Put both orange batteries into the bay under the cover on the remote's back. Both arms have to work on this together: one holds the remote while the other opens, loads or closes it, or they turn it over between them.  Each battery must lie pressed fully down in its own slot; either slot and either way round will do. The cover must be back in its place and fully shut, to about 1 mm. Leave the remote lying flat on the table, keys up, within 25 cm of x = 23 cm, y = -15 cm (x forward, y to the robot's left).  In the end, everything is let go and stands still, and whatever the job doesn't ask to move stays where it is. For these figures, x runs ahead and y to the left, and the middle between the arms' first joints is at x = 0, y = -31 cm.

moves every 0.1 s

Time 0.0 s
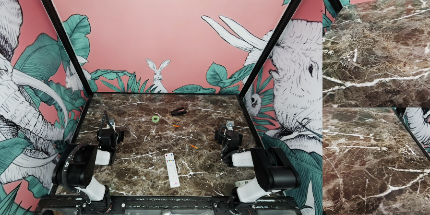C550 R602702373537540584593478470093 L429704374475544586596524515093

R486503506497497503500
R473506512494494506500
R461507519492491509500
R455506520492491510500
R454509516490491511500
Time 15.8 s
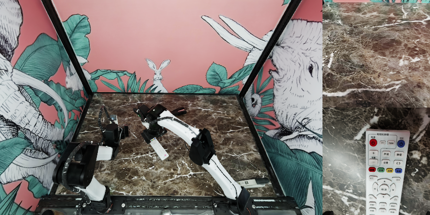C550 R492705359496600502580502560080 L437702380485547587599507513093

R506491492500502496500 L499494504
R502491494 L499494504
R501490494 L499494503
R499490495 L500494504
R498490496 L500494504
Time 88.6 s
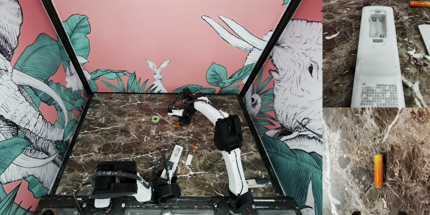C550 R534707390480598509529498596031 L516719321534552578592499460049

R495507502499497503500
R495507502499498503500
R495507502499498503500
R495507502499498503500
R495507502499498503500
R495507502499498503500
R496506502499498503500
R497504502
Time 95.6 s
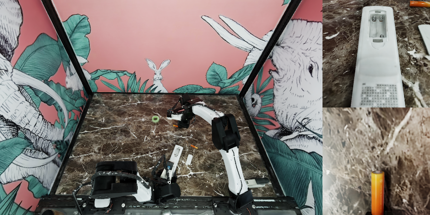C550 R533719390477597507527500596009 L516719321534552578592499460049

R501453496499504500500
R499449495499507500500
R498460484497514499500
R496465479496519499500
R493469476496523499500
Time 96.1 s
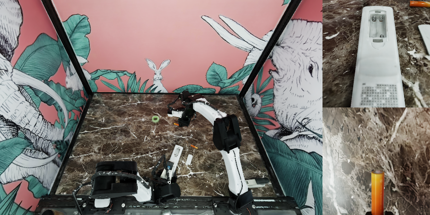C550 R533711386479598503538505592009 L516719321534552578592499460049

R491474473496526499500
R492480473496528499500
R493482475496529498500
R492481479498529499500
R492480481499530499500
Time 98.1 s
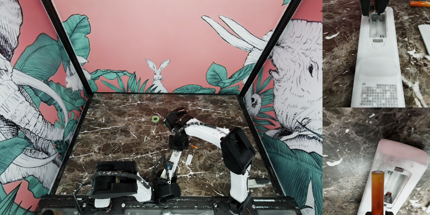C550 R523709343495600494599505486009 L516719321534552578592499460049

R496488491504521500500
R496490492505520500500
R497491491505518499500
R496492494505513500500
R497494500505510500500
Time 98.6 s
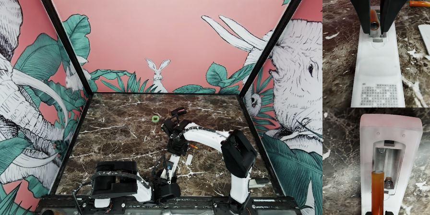C550 R522710338496600494595502467009 L516719321534552578592499460049

R499496503505507501500
R499497503505506501500
R499498502505504500500
R498498502505504500500
R498496502505503500500
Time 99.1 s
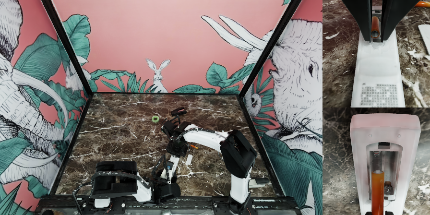C550 R522712338495600495593502462009 L516719321534552578592499460049

R499495502505502500500
R499493503504502500500
R499492503504501500500
R499492503504501500500
R499492503504501500500
R499492503504501500500
R499492503504501500500
R499492503504501500500
R499492503504501500500
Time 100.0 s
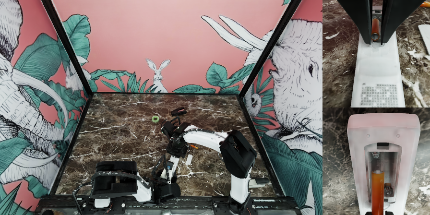C550 R522713338496600496592502461009 L516719321534552578592499460049

R499492503504500501500
R499493503503500501500
R500495502
R500496501
R500497501
R500497501
R500497501
R500497501
R500497501
R500497501
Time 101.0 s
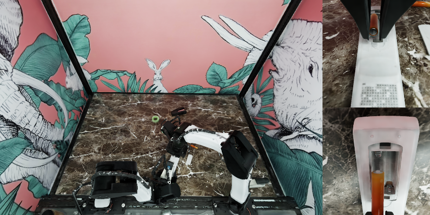C550 R522712339496600498592503461009 L516719321534552578592499460049

R500497500
hold
hold
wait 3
R500504499
R500507500
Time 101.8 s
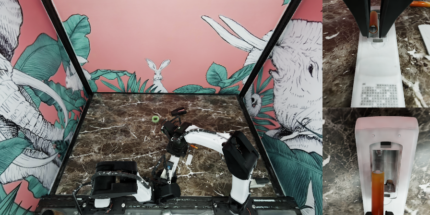C550 R522711339495600499592504461009 L516719321534552578592499460049

R500510500
R500511501
R500513502
R500514503
R502509506
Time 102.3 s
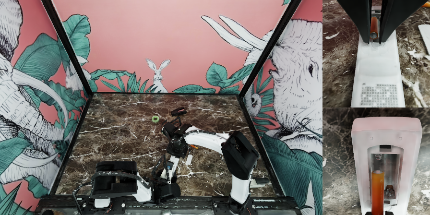C550 R522713339494600500592505461009 L516719321534552578592499460049

R503505509500500498500
R505505512
R506505515501500498500
R505504515
R505505515
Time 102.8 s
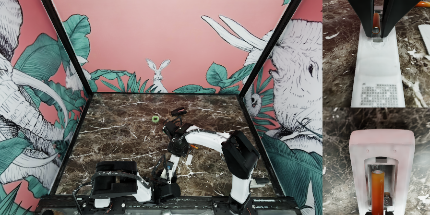C550 R523713340495600501592505460009 L516719321534552578592499460049

R503504515501499498500
R503504517
R503507516504499497500
R503510514506499496500
R502512511508499495500
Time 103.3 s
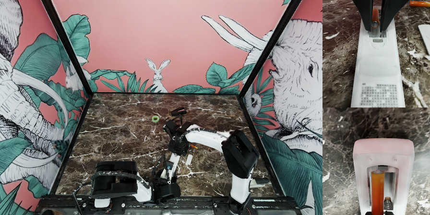C550 R524713342496600503592505461009 L516719321534552578592499460049

R504514512510499494500
R504513513509500495500
R503512513506501497500
R502511512504501498500
R502511512504501498500
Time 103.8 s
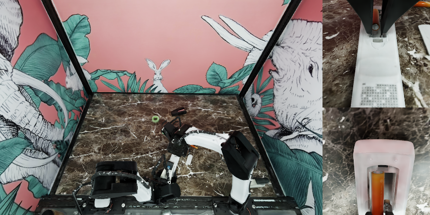C550 R524714342499600508593504463009 L516719321534552578592499460049

R502511512504501498500
R502511512504501498500
R502511512503501499500
R502511512503501499500
R502510512503501499500
R502510512503502499500
R502510512503502499500
R502510512503501499500
R502510512503501499500
R500508506500502500500
R498505500496502501500
R495502495493502503500
R493499489490502504500
R491486485490502504500
R491473482491501503500
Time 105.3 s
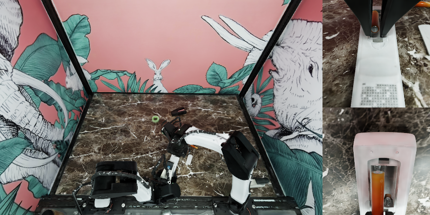C550 R523712341498600505592504462009 L516719321534552578592499460049

R493474486493501502500
R495479488494500502500
R497489491495500502500
R498496494496500502500
R497499497497500502500
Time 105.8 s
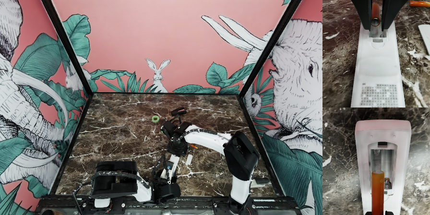C550 R522709339498600502592503461009 L516719321534552578592499460049

R498502498497500502500
R498504499497500502500
R499507499496500502500
R500508497496500501500
R500507496496500501500
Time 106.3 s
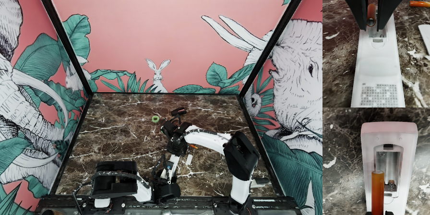C550 R521710340496600503592505461009 L516719321534552578592499460049

R501506496495500501500
R501505496495500500500
R501505496495500500500
R501505496495500500500
R501505496495500500500
R501505496495500500500
R501505496495500500500
R501505496495500500500
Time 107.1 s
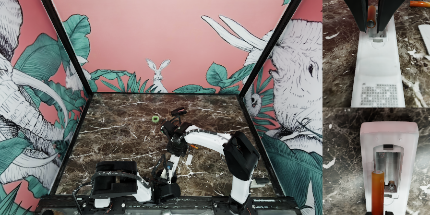C550 R521710340496600502592505461009 L516719321534552578592499460049

R501504496496500500500
R500503496497499500500
R500500497
R500500498
hold
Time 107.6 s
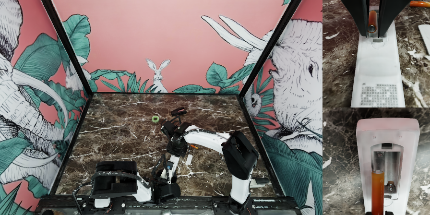C550 R521711339495600500592504461009 L516719321534552578592499460049

hold
hold
hold
hold
hold
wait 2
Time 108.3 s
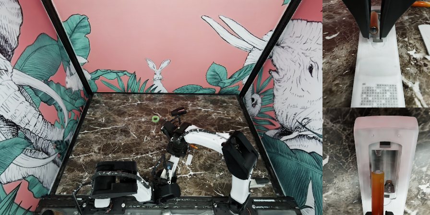C550 R522711339496600499592503462009 L516719321534552578592499460049

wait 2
R500502501
R500505501
R500508501
R500511502
R501513501
R501514501
R502508504
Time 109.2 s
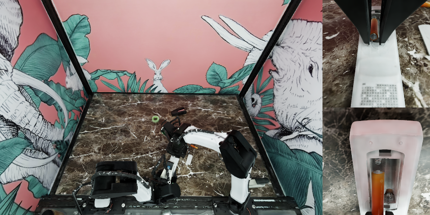C550 R522714339496600499592503461009 L516719321534552578592499460049

R503502507
R505499511502501500500
R505499513
R504499511
R505499513503500498500
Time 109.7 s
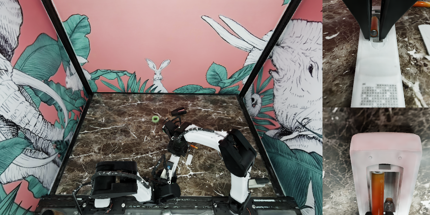C550 R523715341495600498592504461009 L516719321534552578592499460049

R505499514504500498500
R506499515504500498500
R505501514507501497500
R505503515510501496500
R505505515512502495500
